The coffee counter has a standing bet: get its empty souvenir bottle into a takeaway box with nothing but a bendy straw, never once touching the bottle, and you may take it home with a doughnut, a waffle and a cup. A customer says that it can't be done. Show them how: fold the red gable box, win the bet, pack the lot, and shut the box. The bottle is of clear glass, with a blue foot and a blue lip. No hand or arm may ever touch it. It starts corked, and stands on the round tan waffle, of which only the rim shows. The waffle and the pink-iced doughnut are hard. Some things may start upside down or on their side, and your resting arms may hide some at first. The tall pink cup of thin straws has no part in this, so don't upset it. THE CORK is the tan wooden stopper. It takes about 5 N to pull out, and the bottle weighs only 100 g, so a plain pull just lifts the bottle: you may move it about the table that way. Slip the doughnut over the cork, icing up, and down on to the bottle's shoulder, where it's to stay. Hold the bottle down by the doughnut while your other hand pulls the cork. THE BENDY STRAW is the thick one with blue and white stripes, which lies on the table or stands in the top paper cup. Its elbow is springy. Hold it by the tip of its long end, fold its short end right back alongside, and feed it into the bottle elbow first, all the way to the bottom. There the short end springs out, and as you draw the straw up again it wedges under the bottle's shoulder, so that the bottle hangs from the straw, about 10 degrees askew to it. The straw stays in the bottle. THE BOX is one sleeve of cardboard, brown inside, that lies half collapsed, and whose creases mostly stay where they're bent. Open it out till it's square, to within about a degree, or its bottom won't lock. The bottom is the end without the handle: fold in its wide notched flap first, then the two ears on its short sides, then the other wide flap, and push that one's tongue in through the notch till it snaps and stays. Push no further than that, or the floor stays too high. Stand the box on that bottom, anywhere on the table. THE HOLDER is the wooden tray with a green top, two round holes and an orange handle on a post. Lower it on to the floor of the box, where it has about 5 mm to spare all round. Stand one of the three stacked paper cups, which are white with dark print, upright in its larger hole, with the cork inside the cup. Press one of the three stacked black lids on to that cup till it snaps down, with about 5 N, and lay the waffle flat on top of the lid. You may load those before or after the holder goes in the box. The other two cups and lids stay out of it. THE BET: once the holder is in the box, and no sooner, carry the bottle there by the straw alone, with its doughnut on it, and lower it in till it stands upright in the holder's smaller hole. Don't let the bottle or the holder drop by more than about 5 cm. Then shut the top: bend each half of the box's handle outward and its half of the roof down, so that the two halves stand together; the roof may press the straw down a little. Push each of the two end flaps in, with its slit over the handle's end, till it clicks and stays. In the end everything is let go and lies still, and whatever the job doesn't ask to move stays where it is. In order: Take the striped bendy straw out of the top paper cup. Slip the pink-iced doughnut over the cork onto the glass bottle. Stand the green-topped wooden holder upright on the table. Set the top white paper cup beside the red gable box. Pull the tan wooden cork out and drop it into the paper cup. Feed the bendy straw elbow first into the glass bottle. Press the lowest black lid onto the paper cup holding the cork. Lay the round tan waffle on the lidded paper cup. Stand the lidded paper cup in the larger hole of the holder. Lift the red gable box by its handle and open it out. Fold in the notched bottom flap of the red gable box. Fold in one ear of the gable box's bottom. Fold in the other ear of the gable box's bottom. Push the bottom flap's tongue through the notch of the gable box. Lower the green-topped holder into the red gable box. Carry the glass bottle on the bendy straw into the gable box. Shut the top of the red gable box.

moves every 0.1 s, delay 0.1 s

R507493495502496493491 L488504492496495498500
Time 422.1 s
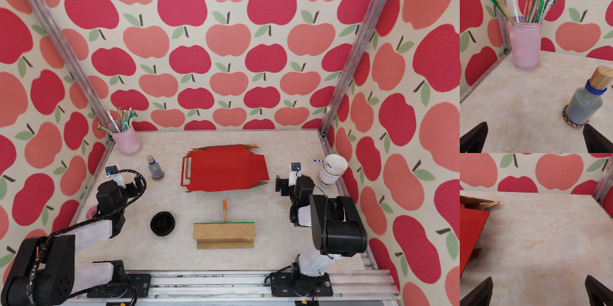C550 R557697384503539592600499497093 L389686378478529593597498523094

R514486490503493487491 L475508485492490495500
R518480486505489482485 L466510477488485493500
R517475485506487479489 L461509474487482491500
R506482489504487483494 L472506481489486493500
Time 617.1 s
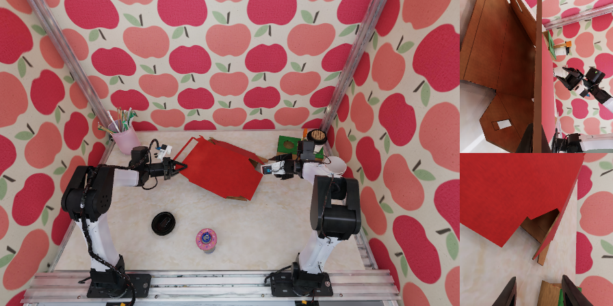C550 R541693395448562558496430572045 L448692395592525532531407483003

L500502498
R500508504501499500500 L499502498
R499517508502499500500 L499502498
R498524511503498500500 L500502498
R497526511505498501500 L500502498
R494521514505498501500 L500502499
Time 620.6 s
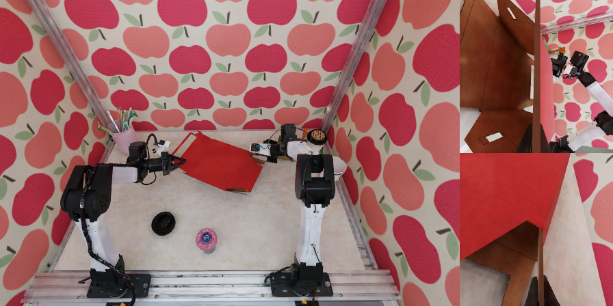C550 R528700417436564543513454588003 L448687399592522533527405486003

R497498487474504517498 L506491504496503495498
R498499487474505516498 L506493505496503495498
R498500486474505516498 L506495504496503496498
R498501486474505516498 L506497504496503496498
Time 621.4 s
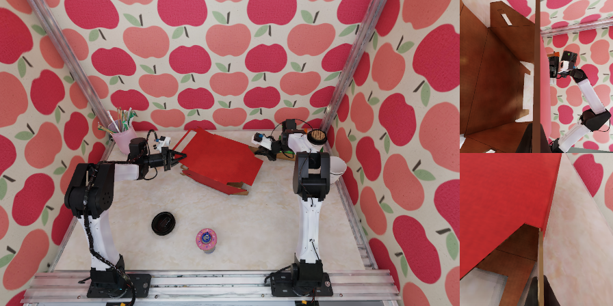C550 R527698418427562528525485596003 L448684403593518533522403489003

R500504483479504511498 L506502499496503498498
R500503484482503510498 L505503498497503498498
R501503484485503509498 L505503497497503498498
R501503486487502508498 L505503497497503499498
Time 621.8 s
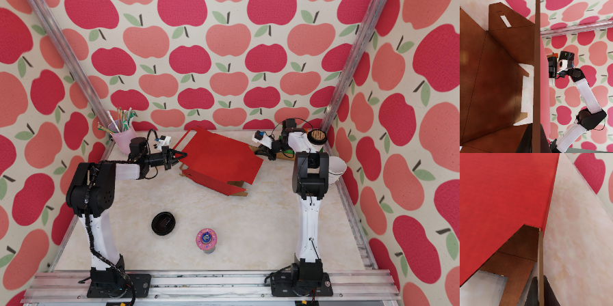C550 R527698418425561525527493596003 L448684404593517533521403489003

R501503486487502508498 L505503497497503499498
R501503486488502507498 L505503497497503499498
R501503487488502507498 L505503497497503499498
R501503487488502507498 L505503497497503499498
R501503487488502507498 L505503497497503499498
R501503487489502507498 L505503497497503499498
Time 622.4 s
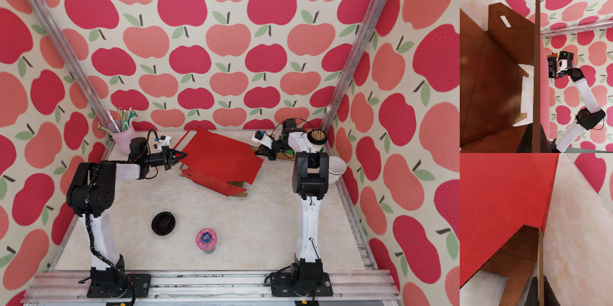C550 R527698417425561525527495596003 L449684404593516533521403490003

R501503487489501507498 L504503496497503499498
R501503487489501506498 L504503496497503499498
R501503487489501506498 L504503496498502500498
R501503488490501506498 L504503496498502500498
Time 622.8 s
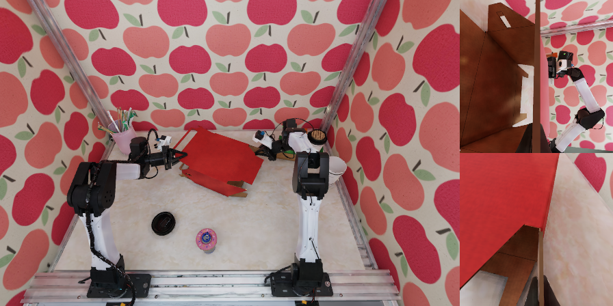C550 R527698417425561524528497596003 L449684405593516532520403490003

R500503488490501506498 L504503495498502500498
R500503488490501506498 L503503496498502500498
R501503488490501506498 L503503496498502500498
R501503488490501506498 L504503496498502500498
R500503488490501506498 L504503495498502500498
R500503488490501506498 L504503495498502500498
R500503488490501506498 L504503495498502500498
R500503488490501506498 L504503496498502500498
R500503487490501506498 L503503496498502500498
R500503489490501506498 L503503496498502500498
R500503489491501506498 L503503496498502500498
R500503489491501506498 L503503496
R500503489491501506498 L503503496
R500503489491501506527 L503503496
R500502490491501506527 L503503496
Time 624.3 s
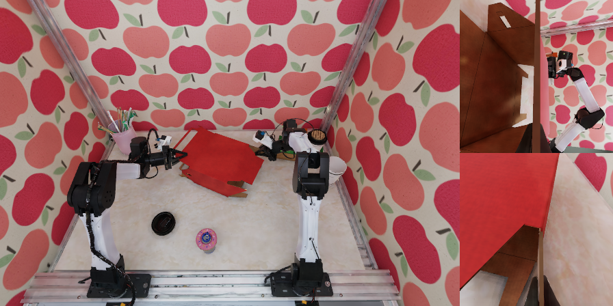C550 R527698417424561523528499596006 L449684404593516532520403490003

R500502491493500505518 L502503497
R499500493496500504500 L500502501
R498497494498499503500 L500502501
R498497495498499503500 L500502501
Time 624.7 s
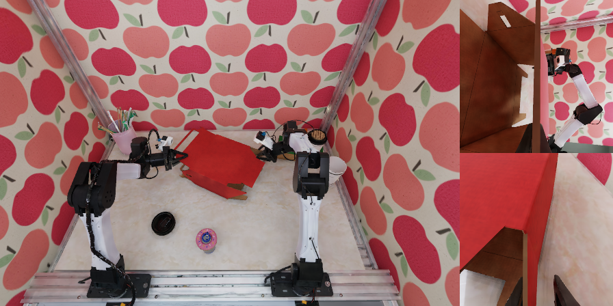C550 R527700415423561521530505595028 L450684403594516529519402490003

R499497495499499503500 L500502501
R499497495499499503500 L500502501
R511481494499505502500 L500502501
R523464493499511502500 L500502501
R534457488498516502494 L500502501
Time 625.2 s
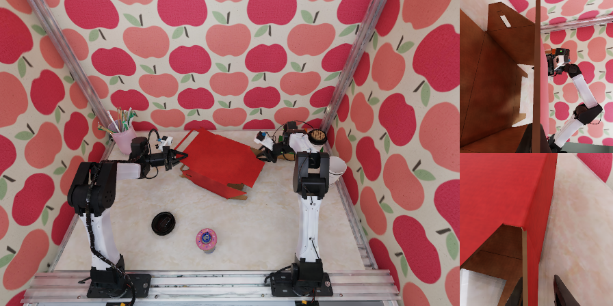C550 R528701414423561521532508594028 L450684403594516529519402490003

R540447489500519502494 L499502501
R531454492502515501500 L499502501
R525469484499514504486 L499502501
R521484474496514508486 L499502501
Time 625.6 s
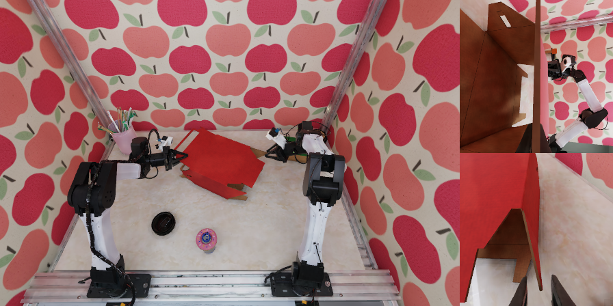C550 R539691410427560531548514587019 L450684403594516529519402490003

R515490472495511508493 L499502501
R507486472497511511492 L499502501
R500482472499511514493 L499502501
R488486465498511518500 L499502501
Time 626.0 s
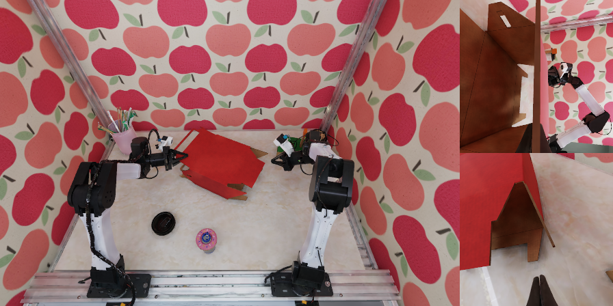C550 R543694399427559534558528576000 L450684403594516529519402490003

R482487468499511519500 L499502501
R484484481502508516500 L500502501
R479483488502508516500 L499502501
R473482491502508517500 L499502501
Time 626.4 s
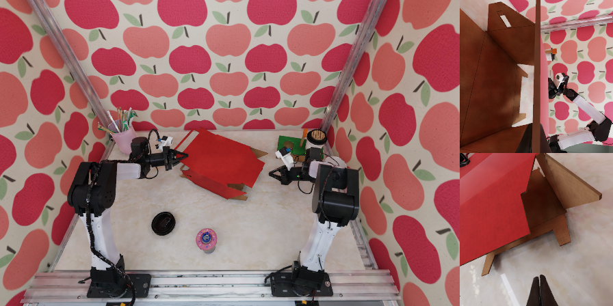C550 R539697387423552538562545564000 L450684403594516529519402490003

R473482492502505514500 L499502501
R467478502502504512500 L499502501
R464474514503504510500 L499502501
R469476512504503508500 L499502501
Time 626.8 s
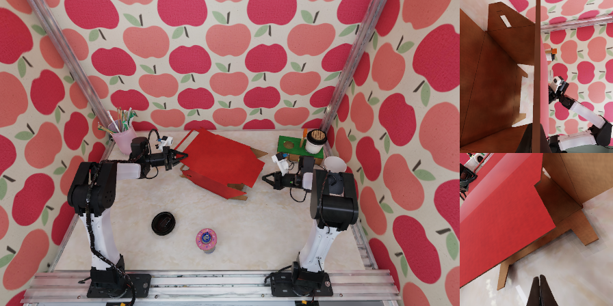C550 R530699383420544540560558555000 L450684403594516529519402490003

R474466509501504508500 L499502501
R482456508499506508500 L499502501
R489444504496506508500
R491436500495504508500
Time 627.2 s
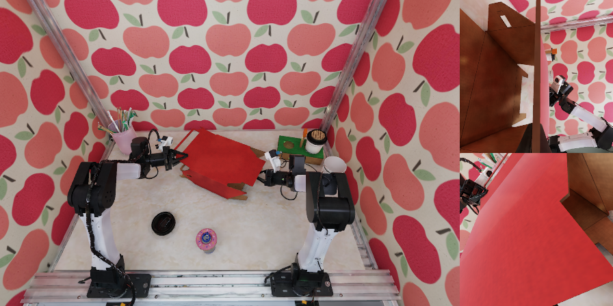C550 R521693384417540539555568548000 L450684403594516529519402490003

R490436499493503508500
R487438500491502509500 L499502501
R490446491488501509514
R496452484486501508507
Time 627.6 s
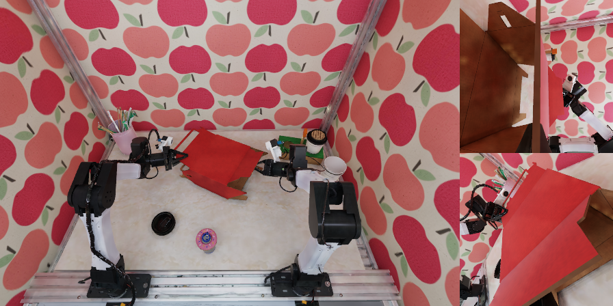C550 R518678385416537540552576539001 L450684403594516529519402490003

R510463473487501507512
R520470467489500505506
R528478462489500504506
R520483470494499502500
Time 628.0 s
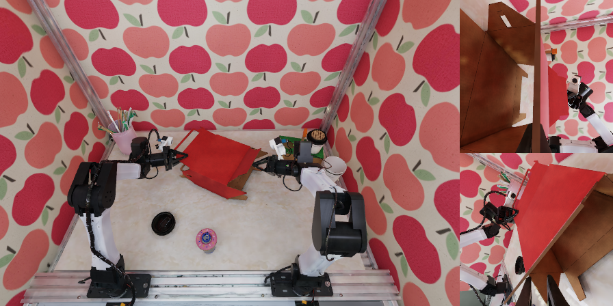C550 R522670379415538536548585523015 L450684403594516529519402490003

R510498469492498503512
R504510468490498504512
R502514469490498504507
R498523473489499504511
